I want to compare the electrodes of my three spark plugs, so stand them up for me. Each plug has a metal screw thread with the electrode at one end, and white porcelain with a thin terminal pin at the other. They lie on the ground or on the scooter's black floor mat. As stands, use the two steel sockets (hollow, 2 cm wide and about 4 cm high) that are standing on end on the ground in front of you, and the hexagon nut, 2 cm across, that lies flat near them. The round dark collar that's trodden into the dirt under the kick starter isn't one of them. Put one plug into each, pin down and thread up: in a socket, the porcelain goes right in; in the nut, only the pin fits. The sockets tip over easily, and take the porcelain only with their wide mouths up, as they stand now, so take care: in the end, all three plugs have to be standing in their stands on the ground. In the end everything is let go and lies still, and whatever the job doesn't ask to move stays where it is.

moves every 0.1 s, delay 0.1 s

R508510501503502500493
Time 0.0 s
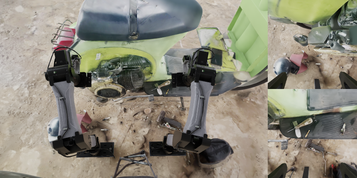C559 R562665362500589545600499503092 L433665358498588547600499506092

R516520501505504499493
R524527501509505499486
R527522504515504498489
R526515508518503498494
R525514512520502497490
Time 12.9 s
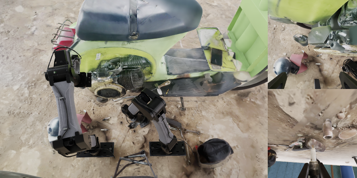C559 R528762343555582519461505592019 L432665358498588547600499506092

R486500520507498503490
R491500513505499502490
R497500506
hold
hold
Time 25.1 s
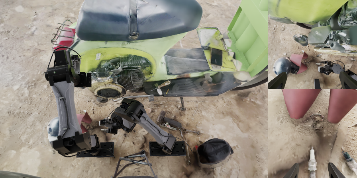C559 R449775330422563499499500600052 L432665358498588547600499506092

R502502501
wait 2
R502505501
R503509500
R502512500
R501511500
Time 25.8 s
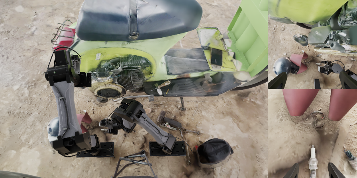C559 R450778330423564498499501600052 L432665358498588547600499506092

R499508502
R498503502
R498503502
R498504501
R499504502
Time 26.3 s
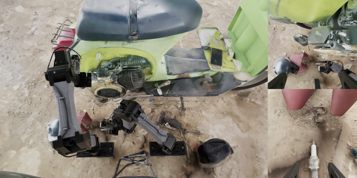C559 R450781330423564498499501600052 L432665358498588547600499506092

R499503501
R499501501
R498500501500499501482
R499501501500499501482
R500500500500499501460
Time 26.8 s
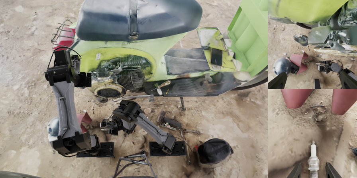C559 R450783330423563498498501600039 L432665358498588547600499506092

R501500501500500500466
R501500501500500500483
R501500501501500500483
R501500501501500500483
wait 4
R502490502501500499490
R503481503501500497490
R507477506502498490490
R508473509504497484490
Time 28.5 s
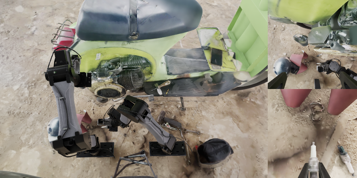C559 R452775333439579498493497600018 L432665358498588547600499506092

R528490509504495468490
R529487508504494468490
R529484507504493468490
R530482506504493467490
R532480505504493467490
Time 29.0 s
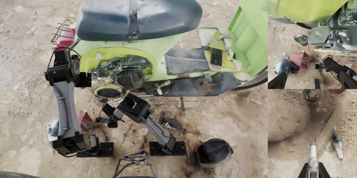C559 R458774339467594500487496599018 L432665358498588547600499506092

R534480502504492466490
R535481498504491466490
R538484494503491464490
R540487493503491463490
R543491492503491461490
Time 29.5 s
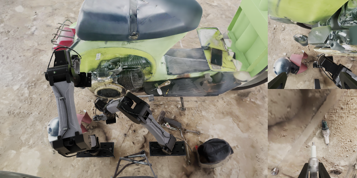C559 R460768344493600506479492598018 L432665358498588547600499506092

R546490492503491460490
R546487492504491460490
R545483493504491460490
R544480493505491461490
R545479494505491460490
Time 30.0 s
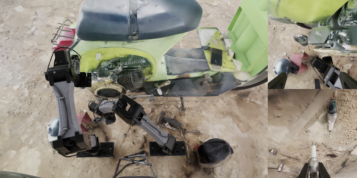C559 R466767346526595515469494595018 L432665358498588547600499506092

R544479494504492462490
R541480495504493464490
R537483494503494471490
R532486494503495476490
R528488494502496480490
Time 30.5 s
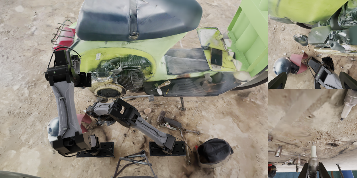C559 R472767346546586521464497593018 L432665358498588547600499506092

R523490495502496483490
R521488495501496485490
R519486495501497486490
R518484494501497486490
R518484494501497486490
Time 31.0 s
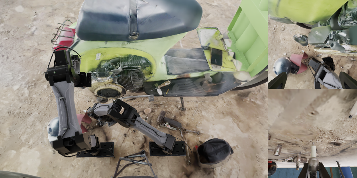C559 R474768346550584522463498593018 L432665358498588547600499506092

R518484494501496486490
R519485494500496486490
R518486494500497487490
R517488494499498489490
R515490496498499491490
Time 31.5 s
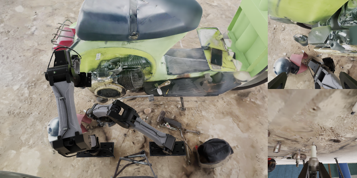C559 R475766346553581525461497592018 L432665358498588547600499506092

R513492496498500493490
R509494496498500495490
R506497497498500497490
R503498498
hold
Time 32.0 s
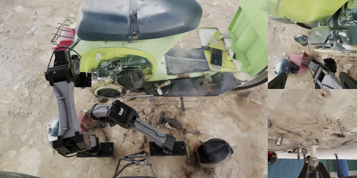C559 R478764345558577525460501592018 L432665358498588547600499506092

hold
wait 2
R502500494500504501490
R504500488500509501490
R508500478499515501490
R511499469498521501490
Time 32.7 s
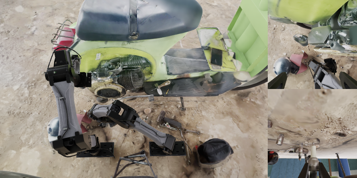C559 R479764344559577524463500593018 L432665358498588547600499506092

R513499462498525501490
R514498458498527501490
R512496458498527501490
R509493462499526501490
R505491468499523502490
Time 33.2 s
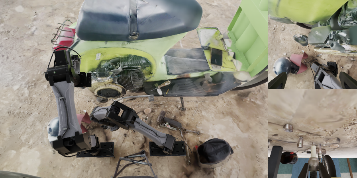C559 R485766333565576507488500599018 L432665358498588547600499506092

R501489477499517503490
R500489480499514503490
R499488482499513503490
R499487482499512504490
R498487483499512504490
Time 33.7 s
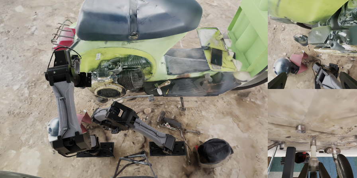C559 R488767327566575497505500600018 L432665358498588547600499506092

R495487486500510504490
R493488487500510505490
R495489486500510505490
R496489486499509504490
R494489490500507505490
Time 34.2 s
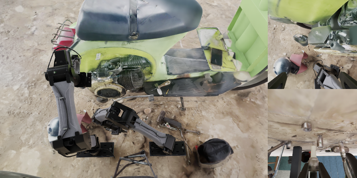C559 R490767324567574491514499599018 L432665358498588547600499506092

R491490493500505506490
R492490494500504505490
R491490494500504506490
R491490495500503506490
R491491496500503505490
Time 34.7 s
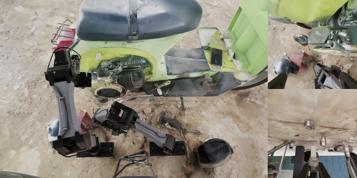C559 R490766322566574488518500598018 L432665358498588547600499506092

R493495498500502504490
R497500499
R499502500
R500502500
hold
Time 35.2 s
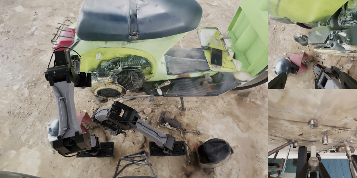C559 R488764321562577487520501598018 L432665358498588547600499506092

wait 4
R501506500
R501512500
R502512500
R503515500
R504517499
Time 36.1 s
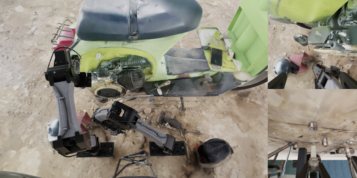C559 R486765322560579487520500598018 L432665358498588547600499506092

R505519498
R506519498499499497490
R507520498499499497490
R507521498499499497490
R508520497499499497490
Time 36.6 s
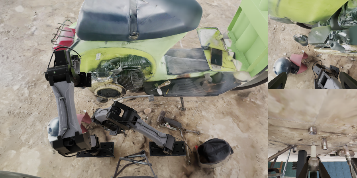C559 R486767322559580488520500598018 L432665358498588547600499506092

R509519496498499496490
R509518496498499496490
R508516497498499496490
R508515497498499496490
R508514497498499496490
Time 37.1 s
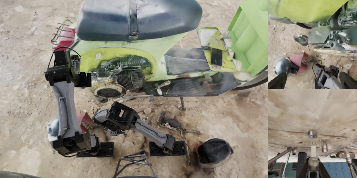C559 R486769322559580488520500598018 L432665358498588547600499506092

R508513497498499496490
R508513497498499496490
R506511498499499497490
R503506499
hold
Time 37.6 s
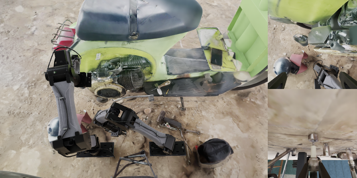C559 R488772321562578487520500598018 L432665358498588547600499506092

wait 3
R500500500
R500501501
R500502501
R500503501
R500503501
R499504501
R500505501
R499505501
R498505502500500501490
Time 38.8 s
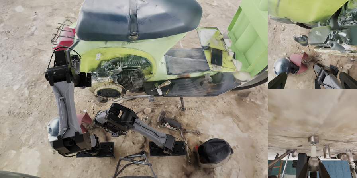C559 R488773321562578487520500598018 L432665358498588547600499506092

R497505502
R497505502
R498505501
R498504501
R498503502
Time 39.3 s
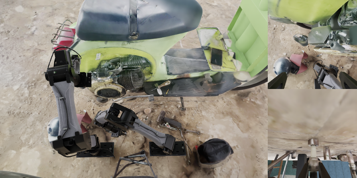C559 R488774321561578487520500598018 L432665358498588547600499506092

R498503502
R498503501
R498503501
R498503501
R500500500
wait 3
R500500500500500500538
R500500500500500500538
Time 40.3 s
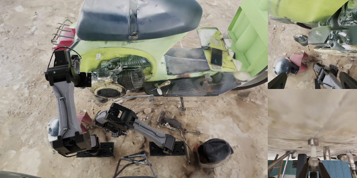C559 R488774321561578487520500598023 L432665358498588547600499506092

R500500500500500500528
R502498499
R503498499
R503498499
R503498499
R503498499
R503498499
R503498499
R503498499
R502498499
R502498499
R501498499
R501498499
R501498500
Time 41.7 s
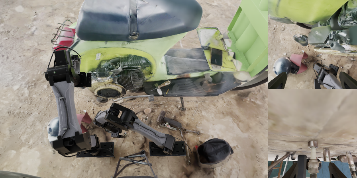C559 R488775321561578487520500598055 L432665358498588547600499506092

hold
hold
hold
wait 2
R494489502
R488478503
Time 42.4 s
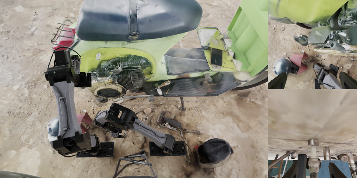C559 R488774321562578487520500598055 L432665358498588547600499506092

R491464504500501502500 L500507497501503499500
R494454506501502505500 L500514494502506498500
R498451506501502505500 L500517493503508498500
R509452506501503507500 L501518492506511497500
R519458506501505508500 L503519493510514497500
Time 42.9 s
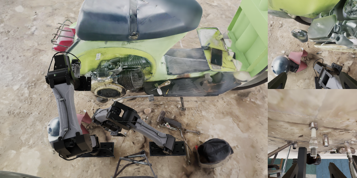C559 R488763321562578487520501598055 L432671355500590544600498504092

R530463506501506509500 L504523492511516496500
R515476508502505510500 L505513498510514497500
R510481510504504513500 L506514500512515498500
R512483510505504515500 L507520500513517498500
R522479510505505515500 L506530494513518497500
